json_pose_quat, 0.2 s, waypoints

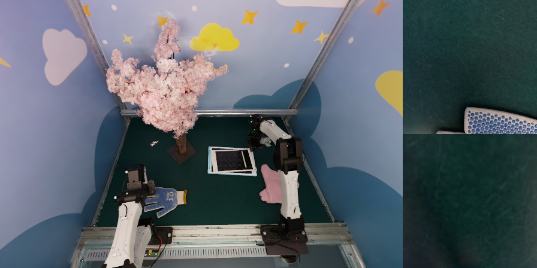R 458 -249 24, 0 0 -100, -100 0 0, 20. L 198 342 80, 50 11 -86, 20 -98 0, 16. Camera -127 86 892, 63 -2 -78, -2 -100 1
{"right": {"position": [0.458, -0.249, 0.024], "rotation": [0.001, 0.709, -0.706, -0.002], "gripper": 0.020}, "left": {"position": [0.198, 0.342, 0.080], "rotation": [0.028, -0.959, -0.099, -0.265], "gripper": 0.016}}

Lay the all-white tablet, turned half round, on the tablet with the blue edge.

{"right": {"position": [0.457, -0.249, 0.022], "rotation": [0.004, 0.706, -0.708, -0.001], "gripper": 0.000}}
